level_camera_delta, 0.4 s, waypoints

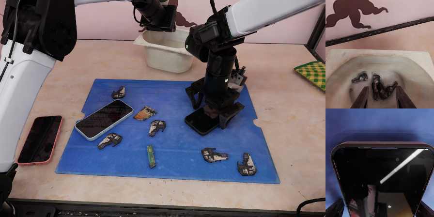R 128 429 444, 0 100 0, 62 0 -78, 92. L 14 311 728, 35 69 63, 91 -11 -39, 35. Camera 445, 0 68 74, 100 0 0

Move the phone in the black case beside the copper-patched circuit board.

R506518495499500499482 L500500500500500500501
